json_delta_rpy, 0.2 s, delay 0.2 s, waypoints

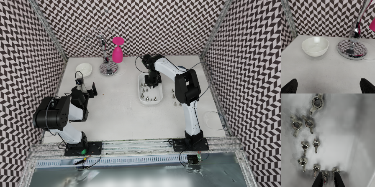R 374 -109 79, 2 1 -100, 5 -100 -1, 19. L 372 317 122, 98 6 -19, 7 -100 3, 91. Camera -184 -2 891, 53 -3 -85, -4 -100 1

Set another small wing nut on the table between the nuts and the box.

{"right": {"position": {"x": 5.4, "y": 23.1, "z": -23.9}, "rotation": {"roll": -0.3, "pitch": 0.3, "yaw": -0.9}, "grip": 0.22}, "left": {"position": {"x": 0.1, "y": 0.1, "z": 0.2}}}
